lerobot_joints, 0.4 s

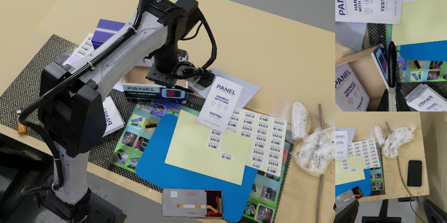R joints -13 77 99 -85 -6 -12, 273 -271 307, 47 1 -88, 2 -100 0, 92. L joints -7 116 108 -81 6 76, 387 171 134, 0 -9 -100, -99 -13 1, 9. Camera 69 -6 780, 35 20 -92, 50 -87 0
{"right_j1.pos": -12.8, "right_j2.pos": 77.1, "right_j3.pos": 99.2, "right_j4.pos": -84.8, "right_j5.pos": -6.1, "right_j6.pos": -11.9, "right_grip.pos": 100, "left_j1.pos": -6.6, "left_j2.pos": 116.4, "left_j3.pos": 107.5, "left_j4.pos": -81.3, "left_j5.pos": 5.9, "left_j6.pos": 76.3, "left_grip.pos": 10}

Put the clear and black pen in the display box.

{"right_j1.pos": -12.8, "right_j2.pos": 77.1, "right_j3.pos": 99.2, "right_j4.pos": -84.8, "right_j5.pos": -6.1, "right_j6.pos": -11.9, "right_grip.pos": 100, "left_j1.pos": 1.1, "left_j2.pos": 120.2, "left_j3.pos": 113.1, "left_j4.pos": -80.5, "left_j5.pos": 8.5, "left_j6.pos": 70.5, "left_grip.pos": 0}
